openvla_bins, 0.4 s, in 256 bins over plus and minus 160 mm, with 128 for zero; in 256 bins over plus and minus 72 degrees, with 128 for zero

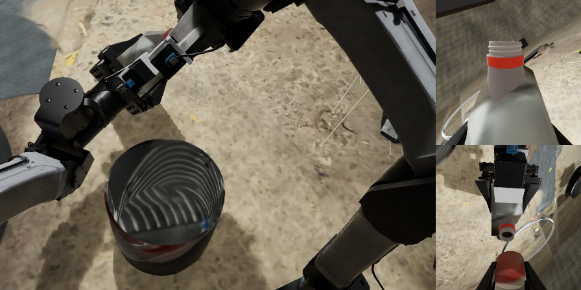R -34 -168 531, -46 0 89, -66 -67 -35, 31. L -112 -150 659, 61 -72 35, 64 70 33, 72. Camera 717, 14 -51 -85

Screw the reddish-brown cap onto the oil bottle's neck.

124 127 140 119 125 138 0 128 128 128 128 128 128 82
